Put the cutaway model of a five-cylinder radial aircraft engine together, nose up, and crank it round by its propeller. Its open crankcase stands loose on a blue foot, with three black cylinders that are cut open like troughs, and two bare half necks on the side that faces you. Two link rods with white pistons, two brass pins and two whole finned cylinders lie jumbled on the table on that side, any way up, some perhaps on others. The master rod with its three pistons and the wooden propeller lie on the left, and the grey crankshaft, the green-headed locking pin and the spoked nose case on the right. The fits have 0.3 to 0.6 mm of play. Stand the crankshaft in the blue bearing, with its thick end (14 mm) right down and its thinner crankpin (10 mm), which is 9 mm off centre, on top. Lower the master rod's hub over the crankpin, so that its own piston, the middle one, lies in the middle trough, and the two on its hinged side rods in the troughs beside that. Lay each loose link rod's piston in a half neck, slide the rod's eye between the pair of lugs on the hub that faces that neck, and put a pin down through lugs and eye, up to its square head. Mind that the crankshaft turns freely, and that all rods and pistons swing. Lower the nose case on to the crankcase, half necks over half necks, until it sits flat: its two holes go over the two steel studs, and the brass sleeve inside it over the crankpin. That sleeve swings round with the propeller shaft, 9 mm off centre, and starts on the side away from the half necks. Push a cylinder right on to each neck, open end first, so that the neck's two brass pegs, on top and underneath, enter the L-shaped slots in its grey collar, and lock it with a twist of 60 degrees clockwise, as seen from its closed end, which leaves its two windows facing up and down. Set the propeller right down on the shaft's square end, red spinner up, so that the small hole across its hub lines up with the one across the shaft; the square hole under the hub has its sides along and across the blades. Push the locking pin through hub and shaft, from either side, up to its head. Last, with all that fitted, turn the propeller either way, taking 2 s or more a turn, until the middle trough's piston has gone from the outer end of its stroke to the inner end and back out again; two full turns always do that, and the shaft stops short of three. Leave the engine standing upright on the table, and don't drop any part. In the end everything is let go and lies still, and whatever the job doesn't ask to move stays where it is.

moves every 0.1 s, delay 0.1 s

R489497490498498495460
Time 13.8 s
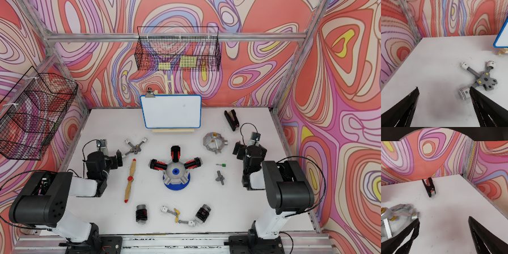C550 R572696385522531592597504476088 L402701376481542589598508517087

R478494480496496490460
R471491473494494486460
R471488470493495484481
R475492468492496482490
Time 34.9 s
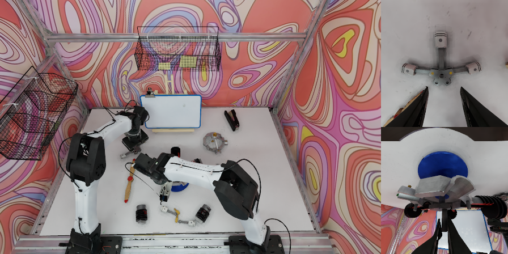C550 R483693350515581556403501524010 L432709387484598514568500573054

R500505501
R500506501
R500506501
R500508501
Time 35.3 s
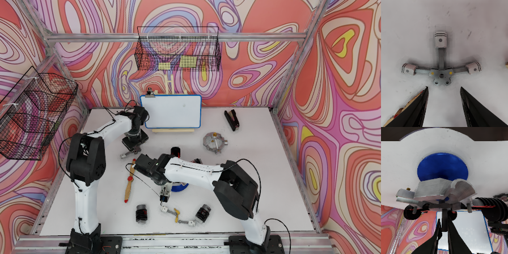C550 R483695350514581556403501524010 L432709387484598514568500573054

R500508501
R501509501
R500509501
R500507502
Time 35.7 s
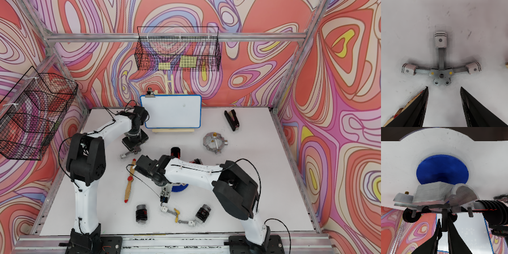C550 R483696350514581556403500524010 L432709387484598514568500573054

R500505502
R500505502
R500505502
R500505502
R500504502
R500503502
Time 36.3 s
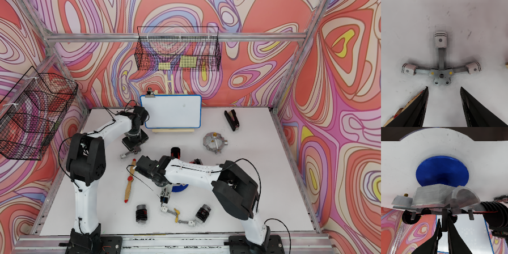C550 R483697350514581556403500524010 L432709387484598514568500573054

R500503502
R500503502
R500503502
R500502502
hold
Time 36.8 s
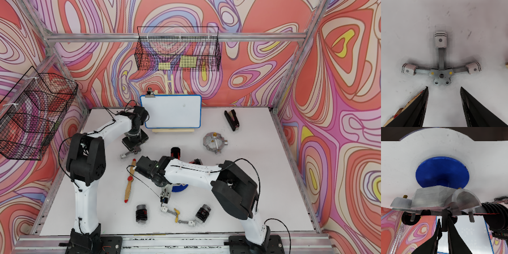C550 R483697350514581556403501524010 L432709387484598514568500573054

hold
R500500501500500500519
R500500501500500500519
R500500500500500500516
R501498502
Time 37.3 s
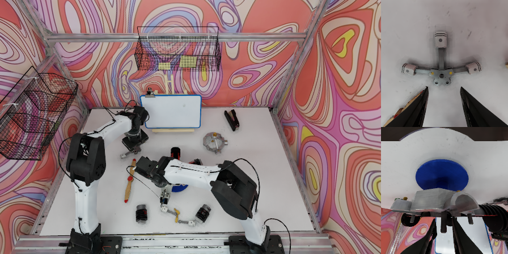C550 R483698349514582555403501523027 L432709387484598514568500573054

R502496503495501500500
R503495503489502501500
R502493501483502503500
R503492501479502504500
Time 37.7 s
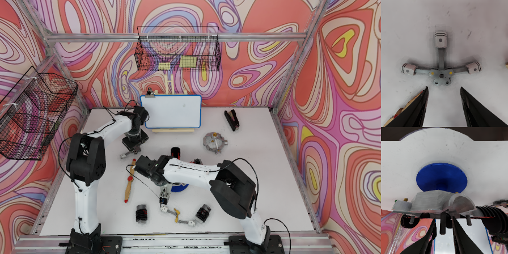C550 R482698349513586549403501524028 L432709387484598514568500573054

R504495497476501504500
R503498494474501504500
R504501491473500505500
R504500490472500506500
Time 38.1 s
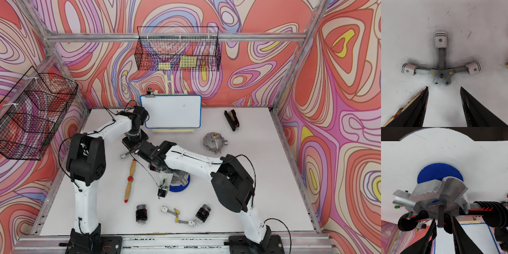C550 R482698351508596526404501527028 L432709387484598514568500573054

R504499489472501507500
R502498489473501509500
R502498489480500506500
R502497489487499504500
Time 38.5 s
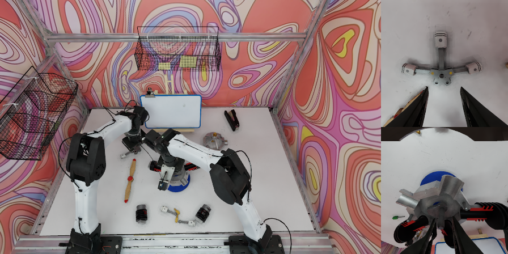C550 R483698350502600507404500529028 L432709387484598514568500573054

R501496491492499502500
R499495493495499501500
R500495496497499501500
R500495498
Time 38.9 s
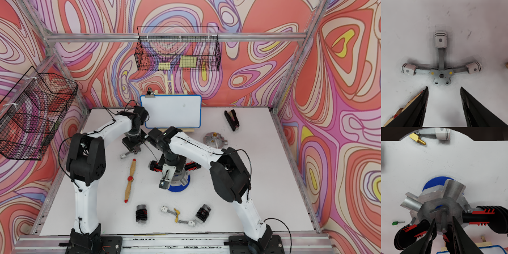C550 R483699349501600501404500529028 L432709387484598514568500573054

R501495498
R501496499
R501497500
hold
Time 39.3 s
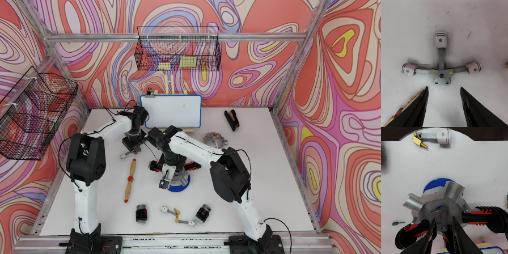C550 R483698348501600499404501528028 L432709387484598514568500573054

hold
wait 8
R500499501500500500495
R500499501500500500495
R500499500500500500490
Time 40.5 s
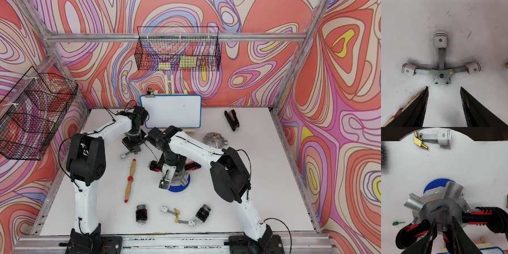C550 R483697348500600500404500528023 L432709387484598514568500573054

R501501500500500500490
R501501499500500499490
R501501499500500499492
R501501499500500499494
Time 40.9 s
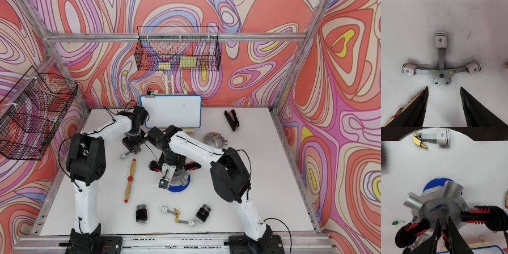C550 R483697348500600500404500528010 L432709387484598514568500573054

R500501500500501500495
R500501500500501500495
R500501500500501500495
R500501500500500500505
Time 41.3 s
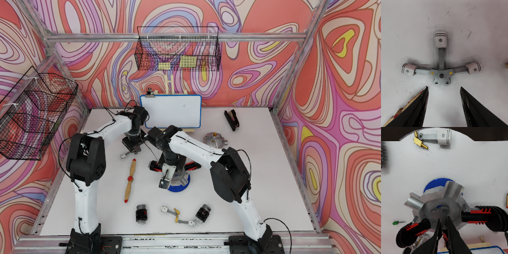C550 R483697348500600500404500528010 L432709387484598514568500573054

hold
hold
hold
R500501501500509500500
R500501501500517500500
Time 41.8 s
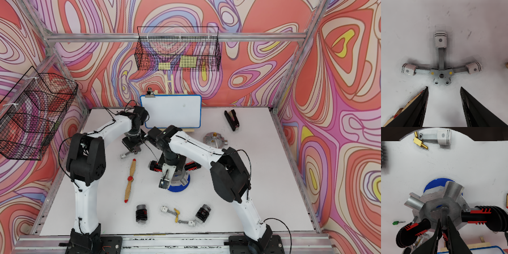C550 R483697348500600500405500531010 L432709387484598514568500573054

R499501502500524500500
R499501502500527500500
R499501502500529500500
R499501503499530500500
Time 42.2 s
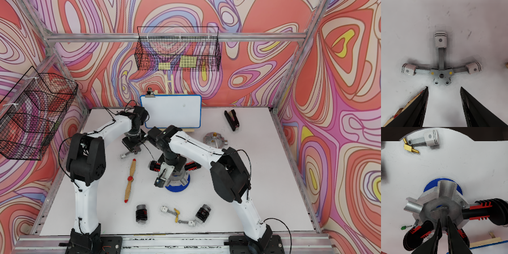C550 R483697348500600500413500549010 L432709387484598514568500573054

R500501503499531500500
R500501503499531500500
R500501503499532499500
R500501503499532499500
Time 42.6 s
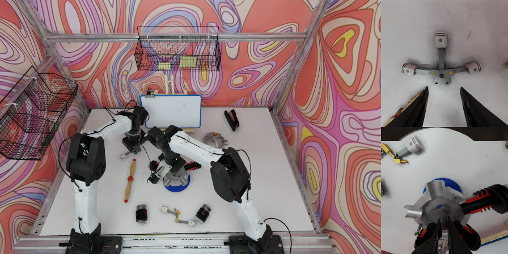C550 R482697349500600501433499574010 L432709387484598514568500573054

R500501503499532499500
R500501503499531500500
R501501503499531500500
R501501503499531499500
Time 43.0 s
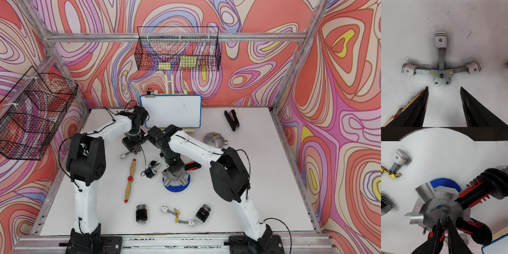C550 R482697349500600501454499589010 L432709387484598514568500573054

R501501503498532499500
R501501503498532499500
R501501503499532500500
R502501502499532500500
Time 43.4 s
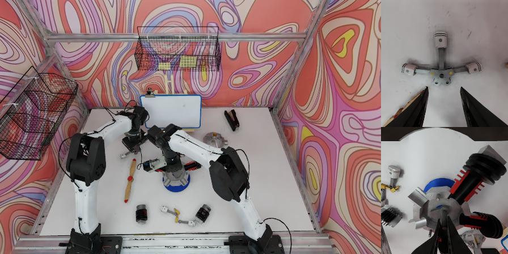C550 R482697350500600501481500598010 L432709387484598514568500573054

R502501502499531500500
R502501502499531500500
R502501502499531500500
R502501502499532500500
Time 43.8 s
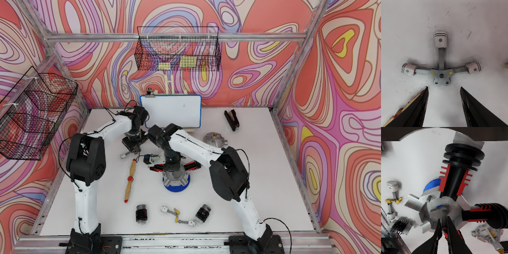C550 R483697350500600501510499600010 L432709387484598514568500573054

R502501502499532500500
R502501501499532500500
R502501501499531500500
R503501501499531500500
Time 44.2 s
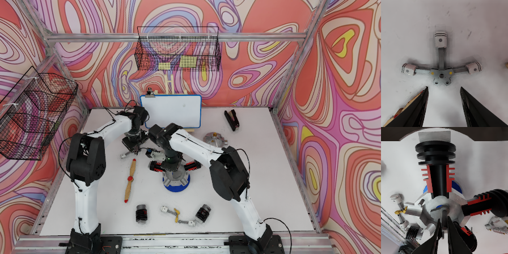C550 R483697351500600501541499591010 L432709387484598514568500573054

R503501501499531500500
R503501501499532500500
R502501500499523500500
R501501500499515500500
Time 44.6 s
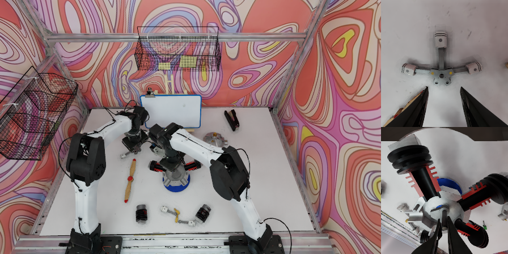C550 R483697351500600501563499578010 L432709387484598514568500573054

R501501500499508500500
R501501500499505500500
R501501500499503500500
hold
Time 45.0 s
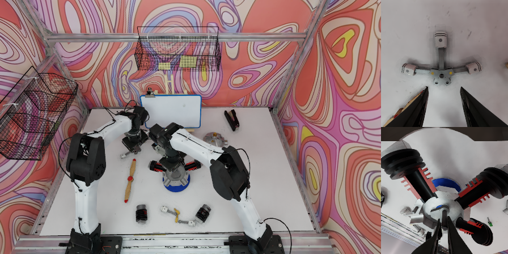C550 R484697351500600501566499575010 L432709387484598514568500573054

hold
hold
hold
hold
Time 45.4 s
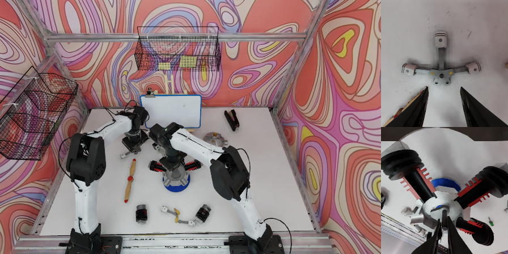C550 R484697351500600500567500574010 L432709387484598514568500573054

R500501500500500499518 L497508498500499499500
R500500500500499499518 L495515496499499498500
R499500500500499500512 L495521497
R498500502 L499519501
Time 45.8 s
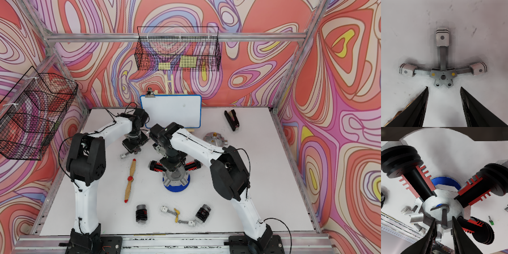C550 R484697350501600499567500574027 L431713385484598512568502573054

R498495502 L500515505
R498490501 L500514504
R499486501 L499511503
R501484499 L499508502
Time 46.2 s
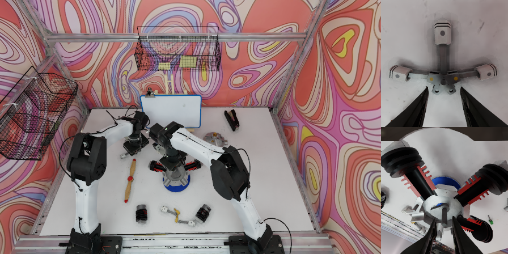C550 R484695351500600500567500574027 L432716386485598514568500573054

R502485498 L499505502
R503487497 L499505501
R502487498 L498505500
R502486498 L498506499
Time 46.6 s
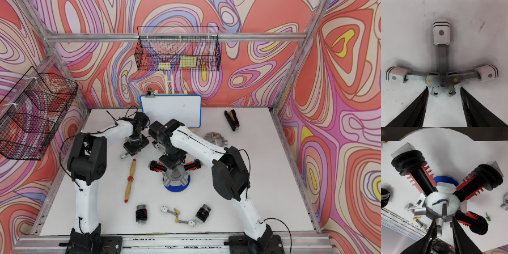C550 R484692350501600499567500574027 L432717386485598514568500573054

R501485499 L498506499
R501486499 L499504499
R501489499
R501493499
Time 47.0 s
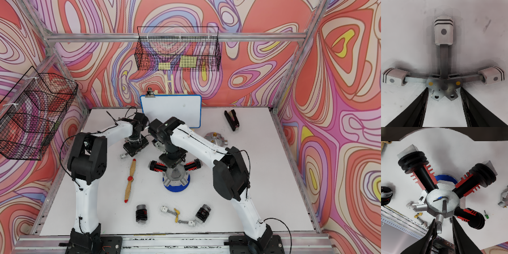C550 R485690350501600499567500574027 L431718386486598514568500573054

R501495499
R500495500
R500495500
R500495500
R500495500
R500495500
R500495500
R500495500
R500495500
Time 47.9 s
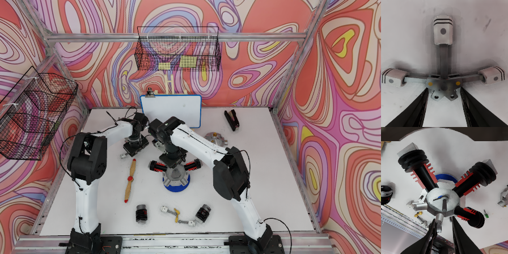C550 R485690350501600499567500574027 L431718386486598513568500573054

R500496500
R500497500
hold
hold
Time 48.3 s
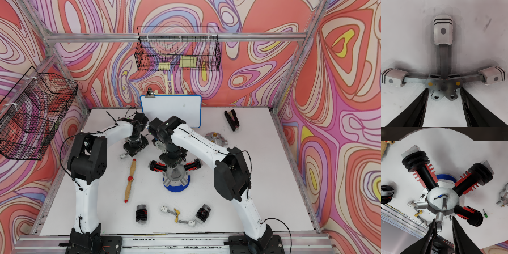C550 R485688350500600500567500574027 L431718386486598513568500573054

hold
hold
L500500501500500500460
L500500501500500500460
L500500501500500500460
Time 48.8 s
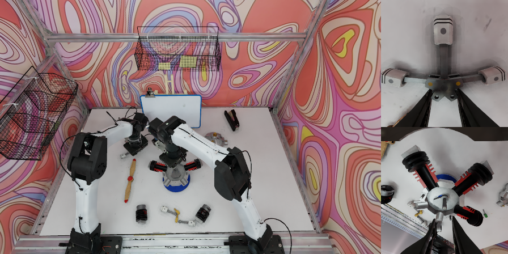C550 R485688350500600500567500574027 L431718386486598513568500573041

L500500501500500500460
L500500501500500500460
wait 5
R515500499502504501500 L501495501
R529499499505508503500 L502490500
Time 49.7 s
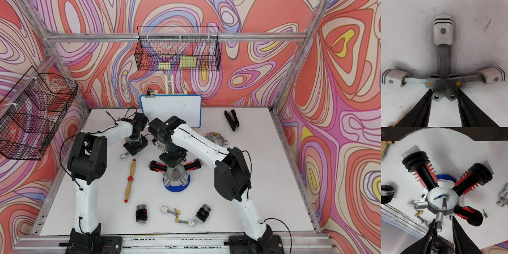C550 R487690349501600499567500574027 L431718386486598513568500573041

R537496500507511504500 L503486500
R535488507511513507500 L506479497500502500490
R532487510513513508500 L509472495501503500490
R531491509512513507500 L511468495502504500490
